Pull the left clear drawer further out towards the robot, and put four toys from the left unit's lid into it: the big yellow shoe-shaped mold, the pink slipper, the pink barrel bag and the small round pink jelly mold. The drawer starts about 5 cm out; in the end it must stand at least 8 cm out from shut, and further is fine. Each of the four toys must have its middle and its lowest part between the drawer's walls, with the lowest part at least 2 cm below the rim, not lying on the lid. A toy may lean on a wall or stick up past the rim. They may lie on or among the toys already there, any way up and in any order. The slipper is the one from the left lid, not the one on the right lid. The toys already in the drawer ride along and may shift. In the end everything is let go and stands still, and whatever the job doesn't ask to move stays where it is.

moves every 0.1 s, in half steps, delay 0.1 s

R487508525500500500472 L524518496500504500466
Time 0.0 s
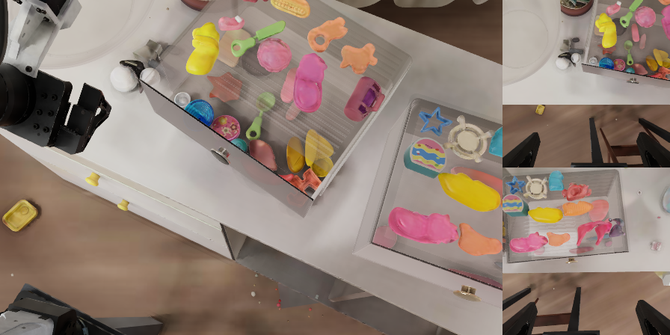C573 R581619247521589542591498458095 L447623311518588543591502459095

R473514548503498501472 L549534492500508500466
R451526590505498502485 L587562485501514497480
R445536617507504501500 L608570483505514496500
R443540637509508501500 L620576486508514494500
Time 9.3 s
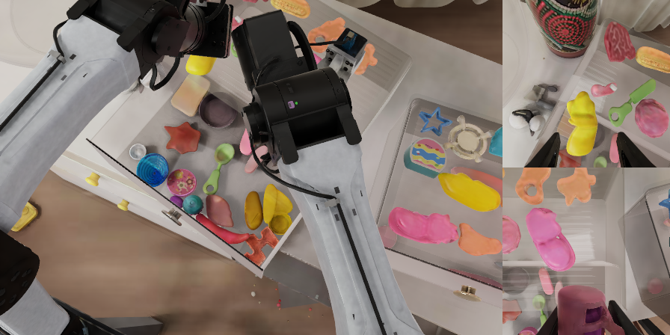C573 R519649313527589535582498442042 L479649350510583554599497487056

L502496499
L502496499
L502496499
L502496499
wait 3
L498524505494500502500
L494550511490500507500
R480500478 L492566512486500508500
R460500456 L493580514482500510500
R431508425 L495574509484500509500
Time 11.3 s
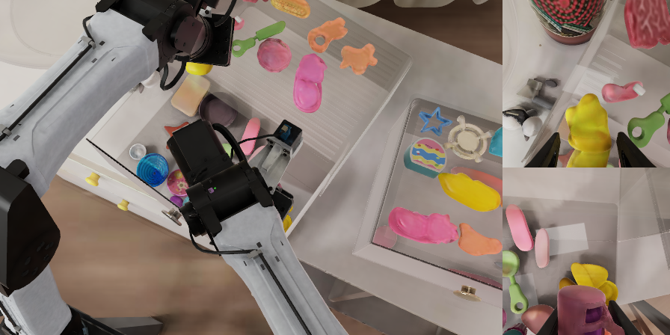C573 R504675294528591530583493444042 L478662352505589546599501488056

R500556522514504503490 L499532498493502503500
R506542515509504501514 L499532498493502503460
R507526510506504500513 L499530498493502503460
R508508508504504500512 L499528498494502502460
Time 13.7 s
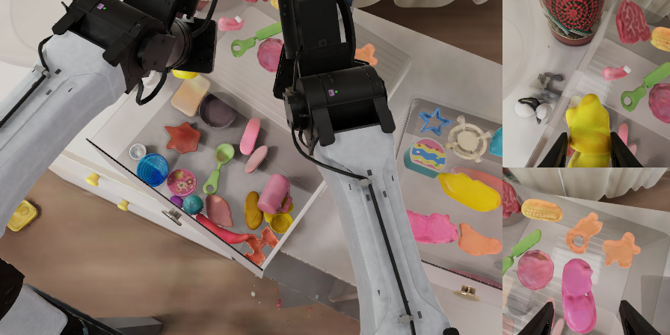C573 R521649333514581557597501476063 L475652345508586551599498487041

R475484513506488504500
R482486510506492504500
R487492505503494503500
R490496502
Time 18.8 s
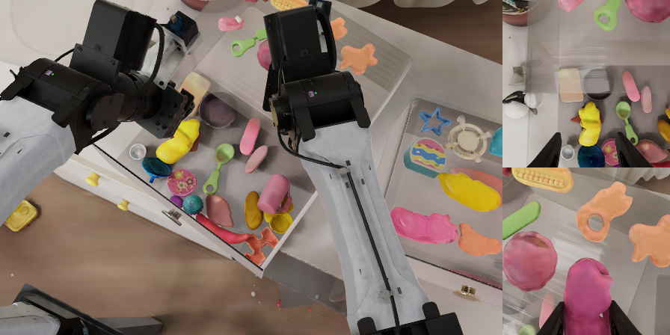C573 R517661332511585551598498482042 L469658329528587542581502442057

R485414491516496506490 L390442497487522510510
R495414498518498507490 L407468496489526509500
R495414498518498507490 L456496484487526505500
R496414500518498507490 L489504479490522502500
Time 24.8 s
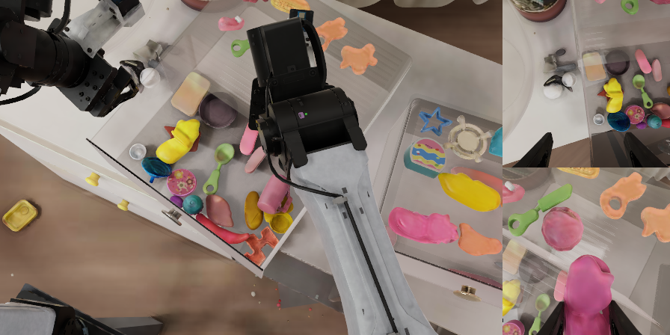C573 R511653324505585552600501490042 L452648330528590533574502432070

R497484503
R500500504
R500506506
R500504506
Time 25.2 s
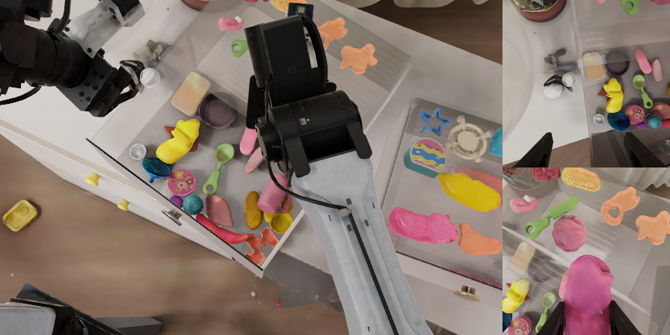C573 R510649324504584555600502491042 L452648330528590533574502432070

R500504506
R500504506
R500506504
R500508504
R500508504
R501508502
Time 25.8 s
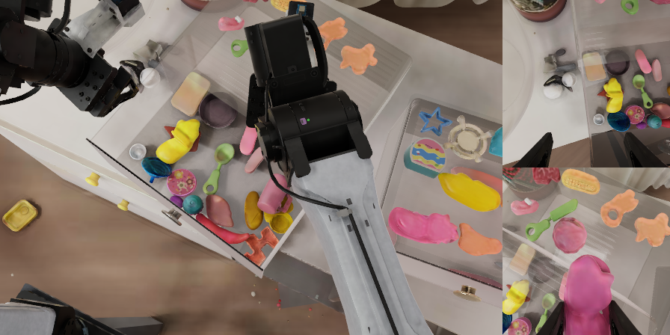C573 R510649324504583556600502490042 L452648330528590533574502432070

R501508502
R500510500
R481510482494514500490
R463508464493528503490
R432508431487550505490
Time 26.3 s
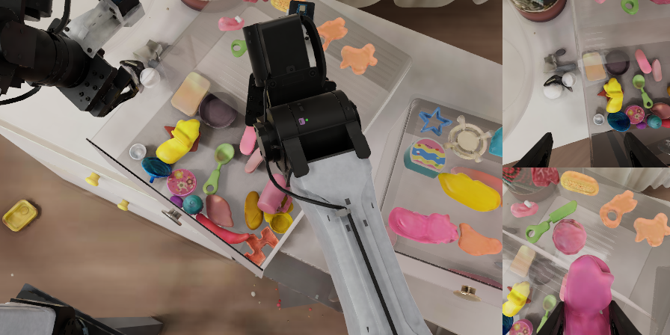C573 R509649324505583556599502487042 L452648330528590533574502432070

R413508402483568507490
R421534395481578506490
R442564390477580503490
R491608413474564496490
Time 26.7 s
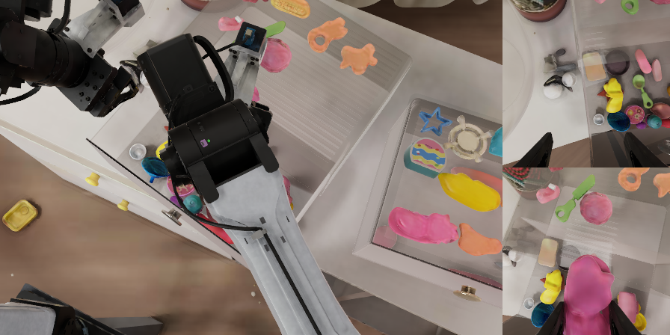C573 R490649314512585551593509464042 L452648330528590533574502432070

R521628441476546490490
R539632468482530488490
R529622488490518491490
R521598504496510495490
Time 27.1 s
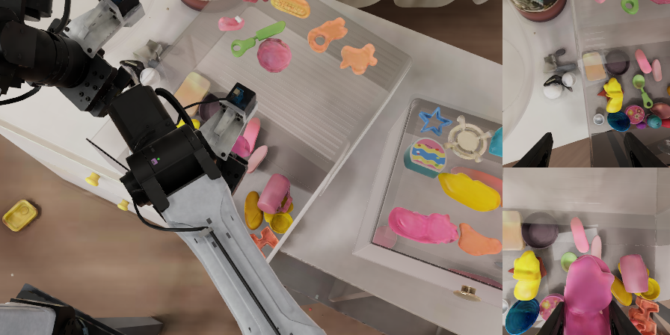C573 R488668304524590536584499445042 L452648330528590533574502432070

R520586511499506498490
R521574513
R524568510
R519548505498502494514
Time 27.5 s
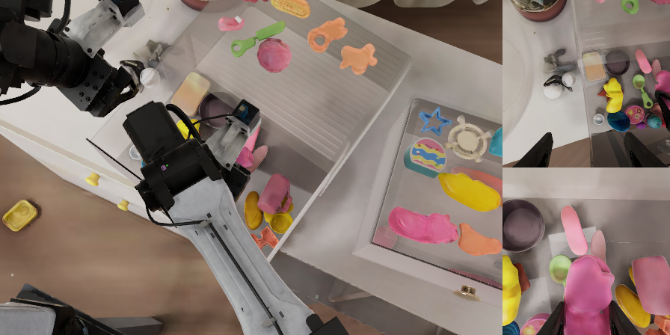C573 R489680305525590536582500443042 L452648330528590533574502432070

R517530499496502495513
R519516494495502493512
R521512489492502492500
R521482489495502493500
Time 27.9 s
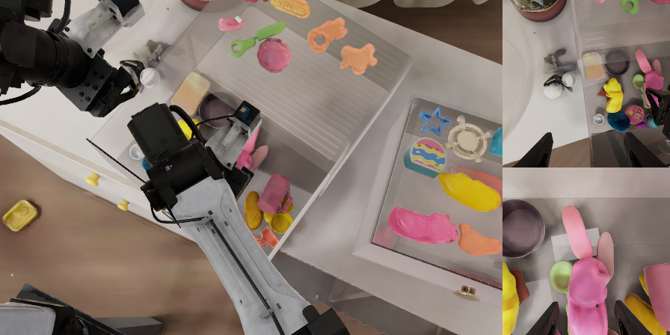C573 R489683307524590538582502443054 L452648330528590533574502432070

R521452487498502494500
R521402487500502496500
R519356488506502498500
R529326477508502499500 L523500508501488497500
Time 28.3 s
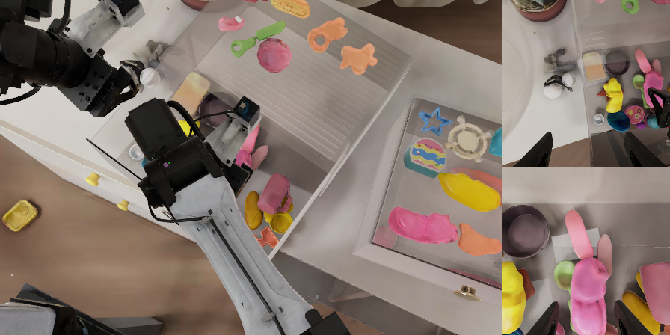C573 R488678308523589538582503443054 L452648330528590533574502432070

R543314462506502498500 L546500515502474495500
R581346424498502494500 L586500529502452490500
R612382400492502491500 L611500542505432487500
R646430373483502485500 L624498556509414485500
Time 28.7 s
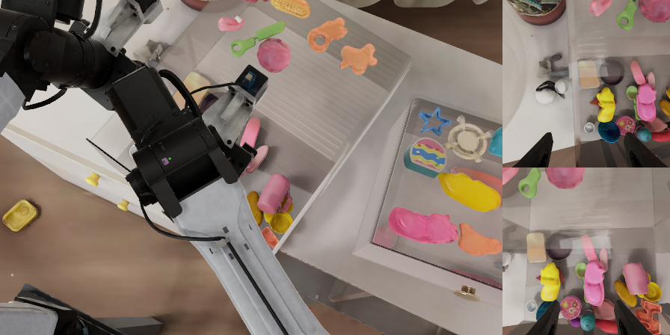C573 R491653305520587545581511443054 L461649331526590536580500441070

R653454374484500487500 L622490568513404486500
R646470378485498489500 L620476577520396485500
R634474385485494491500 L613470578524392485500
R607478403489492494500 L609472573525392487500
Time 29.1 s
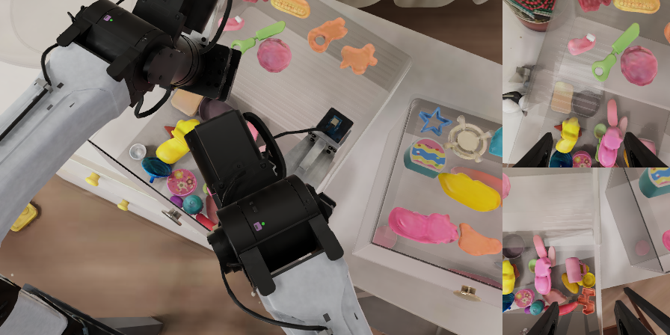C573 R514645286526588539579503439054 L484652338515588544596497473070

R589482417490492496500 L601480564524394490500
R552494443490492496500 L572486548519408494500
R526502465490492498500 L546490533515420500500
R510508476488492498500 L501492513509444505500
